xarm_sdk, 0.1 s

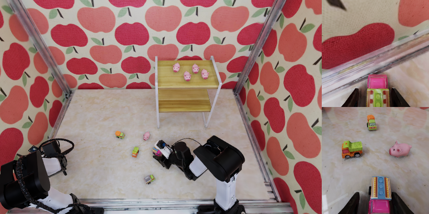R 281 -31 21, 47 75 -46, 85 -53 0, 48. L 243 527 18, 29 70 -65, 91 -40 -3, 49. Camera -110 -40 890, 63 -1 -78, -2 -100 0
right.set_servo_cartesian([280.9, -30.5, 20.6, -179.8, -62.6, 57.8])
right.set_gripper_position(444)
left.set_servo_cartesian([243.0, 527.5, 17.7, -177.2, -49.1, 64.1])
left.set_gripper_position(447)

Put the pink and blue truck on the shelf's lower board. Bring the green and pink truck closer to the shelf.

right.set_servo_cartesian([287.5, -31.4, 17.7, -179.6, -63.0, 55.7])
right.set_gripper_position(401)
left.set_servo_cartesian([249.9, 532.4, 23.6, -179.4, -50.8, 66.2])
left.set_gripper_position(364)
